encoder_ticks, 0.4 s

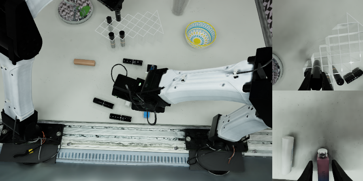R joints 72 88 46 -42 14 75, 118 -76 21, 26 0 -96, -6 -100 -2, 36. L joints -30 123 115 -60 3 8, 434 42 135, 29 -24 -93, -64 -77 0, 19. Camera -118 -41 699, 38 1 -92, 4 -100 1
2869,3049,2567,1565,2206,2904,36,1702,3445,3356,1365,2085,2143,19

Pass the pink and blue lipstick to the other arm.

2869,3066,2567,1570,2205,2903,36,1703,3446,3326,1400,2086,2144,6
